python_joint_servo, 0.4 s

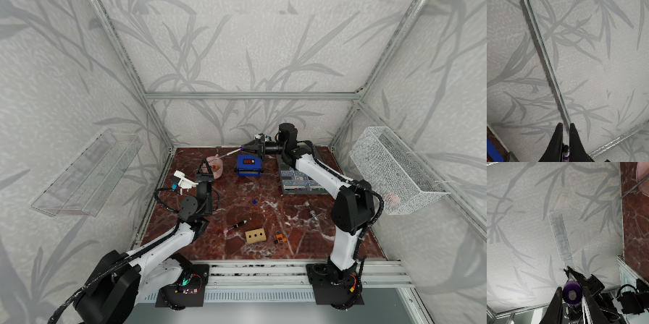R joints 25 114 99 4 -60 93, 422 55 320, 7 99 -9, -24 -7 -97, 17. L joints -31 66 26 66 -33 -61, 336 209 335, 93 8 35, -32 -28 91, 5. Camera -45 55 798, 63 1 -77, 0 -100 -1
right.servo_j([0.443, 1.996, 1.726, 0.064, -1.051, 1.631])
right.gripper.move(0.017)
left.servo_j([-0.544, 1.155, 0.449, 1.146, -0.581, -1.059])
left.gripper.move(0.005)

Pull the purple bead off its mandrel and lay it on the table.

right.servo_j([0.384, 2.018, 1.757, 0.019, -1.110, 1.596])
right.gripper.move(0.000)
left.servo_j([-0.544, 1.155, 0.449, 1.148, -0.580, -1.058])
left.gripper.move(0.000)
